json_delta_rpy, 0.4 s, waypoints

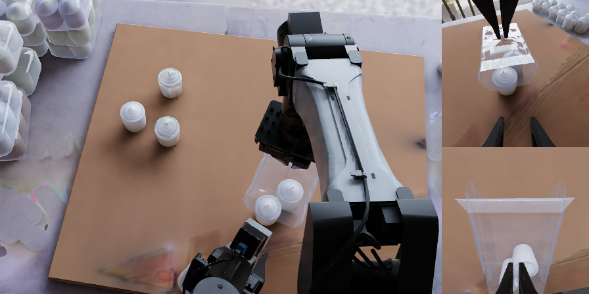R 391 -95 84, -1 0 -100, -30 -95 1, 8. L 255 -49 61, 78 -41 -47, -48 -88 -2, 30. Camera 54 -27 806, 43 5 -90, 11 -99 0

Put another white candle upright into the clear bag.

{"right": {"position": {"x": -0.9, "y": 0.7, "z": -0.5}, "rotation": {"roll": 0.2, "pitch": -0.1, "yaw": 0.1}, "grip": 0.00}, "left": {"position": {"x": -8.0, "y": 17.9, "z": 16.9}, "rotation": {"roll": 0.3, "pitch": 1.2, "yaw": 0.6}, "grip": 0.31}}
